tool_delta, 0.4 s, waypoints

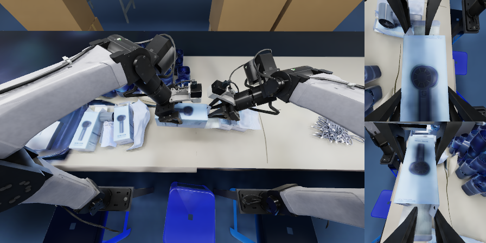R 102 377 239, -78 63 4, 4 -1 100, 32. L -11 368 227, 49 87 -5, -3 -4 -100, 70. Camera 555, 0 89 46, 100 1 0

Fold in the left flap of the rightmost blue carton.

R512498503502517501499 L502493499504501500497
